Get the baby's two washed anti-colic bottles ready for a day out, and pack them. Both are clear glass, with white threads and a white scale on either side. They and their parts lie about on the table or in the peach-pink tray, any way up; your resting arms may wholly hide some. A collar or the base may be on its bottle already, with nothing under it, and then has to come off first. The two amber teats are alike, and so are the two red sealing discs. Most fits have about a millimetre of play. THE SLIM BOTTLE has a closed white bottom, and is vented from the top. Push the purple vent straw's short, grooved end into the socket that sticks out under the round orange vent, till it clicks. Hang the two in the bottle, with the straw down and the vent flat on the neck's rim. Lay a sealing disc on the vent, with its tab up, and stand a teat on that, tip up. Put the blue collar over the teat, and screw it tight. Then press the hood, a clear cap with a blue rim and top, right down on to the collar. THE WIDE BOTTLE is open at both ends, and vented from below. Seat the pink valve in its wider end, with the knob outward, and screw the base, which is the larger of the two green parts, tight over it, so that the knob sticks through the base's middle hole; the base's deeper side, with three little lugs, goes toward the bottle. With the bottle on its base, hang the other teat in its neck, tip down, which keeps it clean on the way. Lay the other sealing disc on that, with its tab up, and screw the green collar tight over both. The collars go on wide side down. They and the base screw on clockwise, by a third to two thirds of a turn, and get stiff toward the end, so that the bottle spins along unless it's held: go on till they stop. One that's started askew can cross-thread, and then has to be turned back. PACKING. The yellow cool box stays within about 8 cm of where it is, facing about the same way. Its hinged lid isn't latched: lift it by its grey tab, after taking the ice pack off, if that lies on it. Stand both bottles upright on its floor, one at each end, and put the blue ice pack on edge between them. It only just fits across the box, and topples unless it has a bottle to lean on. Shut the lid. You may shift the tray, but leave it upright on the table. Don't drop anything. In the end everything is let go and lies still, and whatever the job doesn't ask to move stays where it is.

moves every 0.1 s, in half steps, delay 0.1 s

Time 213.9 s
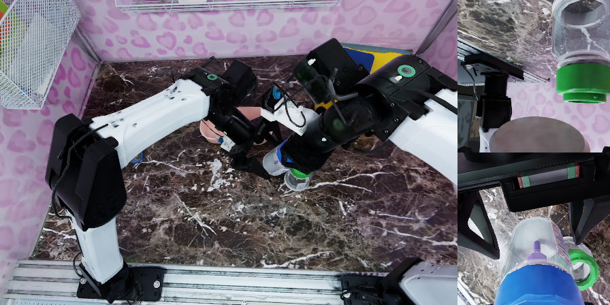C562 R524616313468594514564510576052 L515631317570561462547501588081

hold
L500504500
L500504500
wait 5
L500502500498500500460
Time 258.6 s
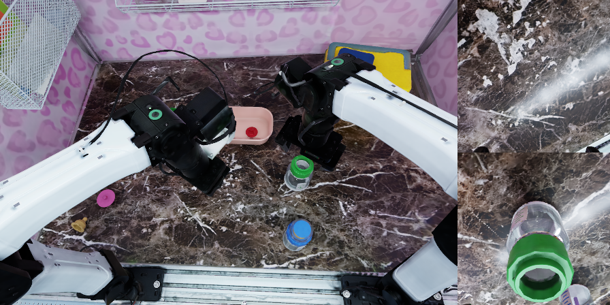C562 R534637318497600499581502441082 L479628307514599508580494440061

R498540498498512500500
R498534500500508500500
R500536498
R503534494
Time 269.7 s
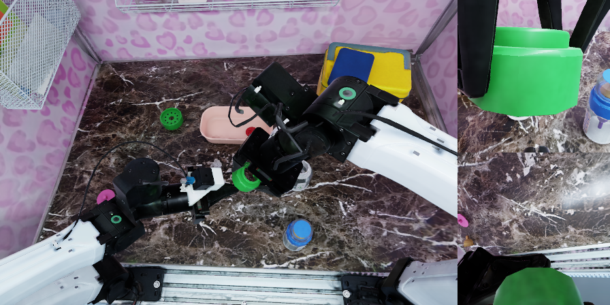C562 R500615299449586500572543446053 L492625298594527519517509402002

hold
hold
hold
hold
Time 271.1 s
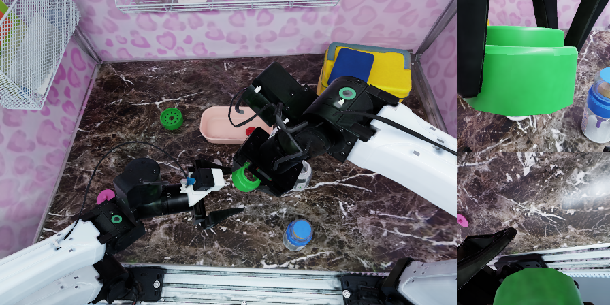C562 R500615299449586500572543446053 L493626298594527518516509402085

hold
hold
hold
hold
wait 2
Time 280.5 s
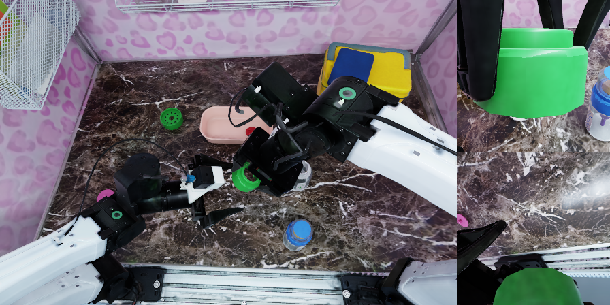C562 R500615299449586500572543446053 L492625299594528517514512402091

L459490491
L462504486
L469520481489504504500
L466520482489504504500
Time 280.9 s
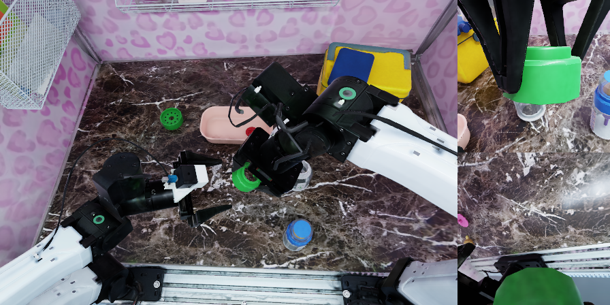C562 R500615299449586500572543446053 L486620299595525520517515403091

L470518483491504505500
L474524484491504505500
L484526485491504505500
L484524485491504505500
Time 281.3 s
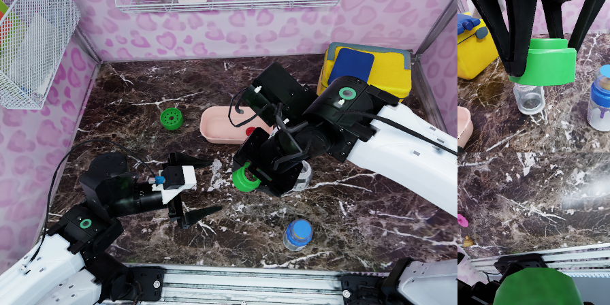C562 R500615299449586500572543446053 L482619298595525520517515403091

L484522487491504505500
L480520489491502505500
L484518489491502503500
L489516490493504503500
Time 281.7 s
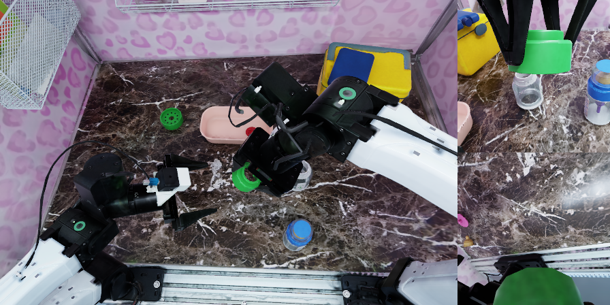C562 R500615299449586500572543446053 L479619298595526520517514402091

L495516491493504503500
L497516493493502503500
L499514496
L498510498
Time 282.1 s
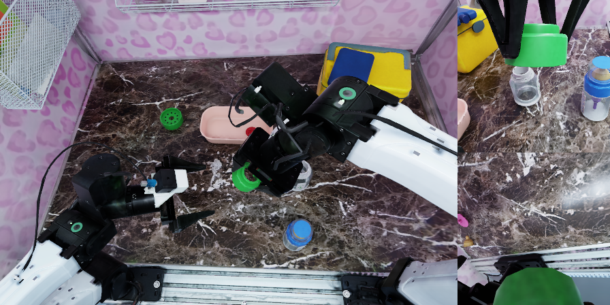C562 R500615299449586500572543446053 L479620297595527519516513402091

L498510498
L498508498
L500508498
L500508500
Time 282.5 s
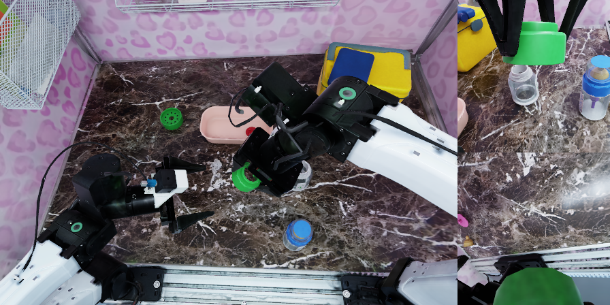C562 R500615299449586500572543446053 L478620297595527518515512402091

L500508500
L500506500
L500504500
hold
hold
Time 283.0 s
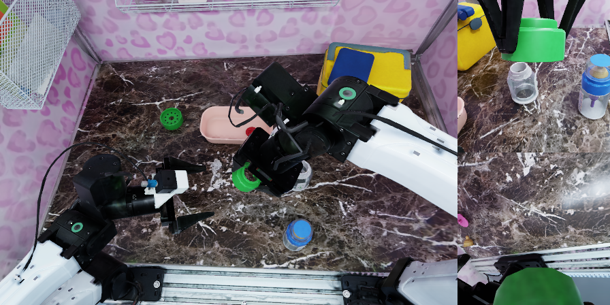C562 R500615299449586500572543446053 L478621296595527518515511402091

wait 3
L486496512497492508500
L473494526492482515500
L461490538488472524500
L456488546487468530500
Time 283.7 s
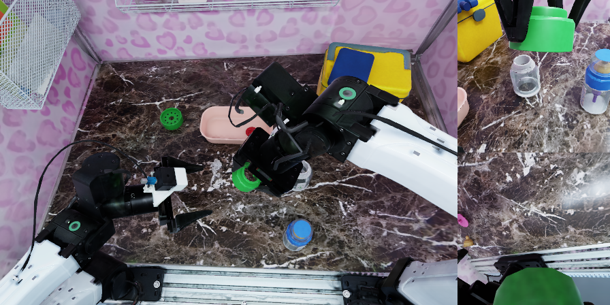C562 R500615299449586500572543446053 L476621298593531521519509402091

R487526490503492492490 L450494547484466534500
R477552480505484483490 L444506548480462537500
R479550482505484485490 L456514531483472532500
R472564485505480481490 L457512528485474530500
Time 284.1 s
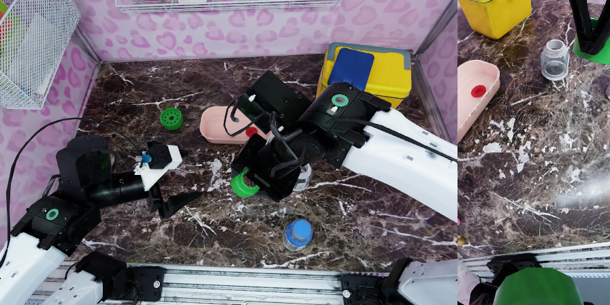C562 R499618296452588498576540449053 L471617305584544533533507406091

R471576489508480477490 L455508529485472530500
R471574491508480477490 L456500531487472528500
R468582487508476475490 L456494533489472529500
R467582489510476473490 L452498533487470530500
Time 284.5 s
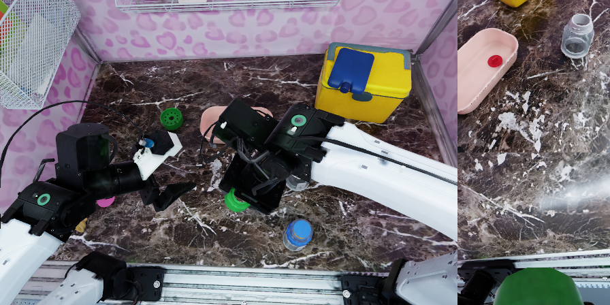C562 R495627292461592494584533458053 L466618310573557538543504410091

R469576489510476475490 L454500531487472528500
R470580487510476473490 L452498533487470528500
R469580489512474474490 L450498534487470528500
R469572491512476476490 L452496531488470526500
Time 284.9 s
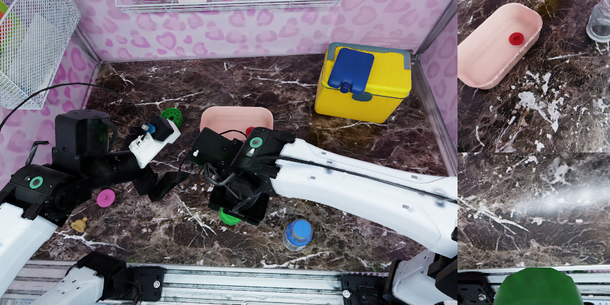C562 R492639288475596492593522470053 L461618314560568542553506415091

R465572490512476476490 L448494532487468528500
R463570490512476478490 L446494532485466528500
R467564493511478480490 L451492529486470526500
R475562494509480481490 L451494527488470526500
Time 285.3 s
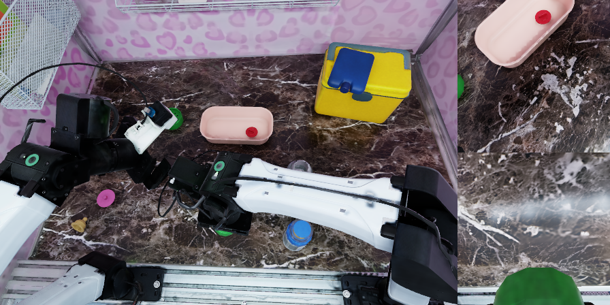C562 R487650284487599493598512482053 L456616320546577545562508422091

R482554499509484483490 L454496521488472524500
R484548501508486487490 L458496520490474523500
R484544501508488489490 L463494516491476519500
R486540502506492491490 L466494513491480517500
